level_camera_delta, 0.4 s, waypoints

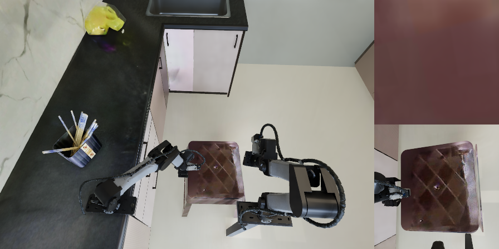R 280 912 396, -18 83 53, 97 24 -5, 0. L -18 1335 499, 18 96 21, -7 23 -97, 93. Camera 907, -1 84 54, 100 1 0

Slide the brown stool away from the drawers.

R500500500500500500500 L533491505502502491500
